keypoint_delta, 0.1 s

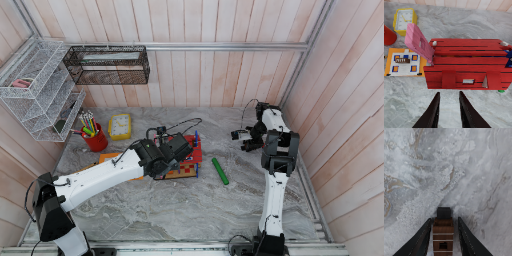R 269 860 592, -26 97 -2, -9 0 100, 45. L -97 678 409, -6 81 59, 99 -1 11, 35. Camera 877, 0 77 64, 100 0 0

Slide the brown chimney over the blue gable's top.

R500500499499499505500499496 L500500500495500499504500500
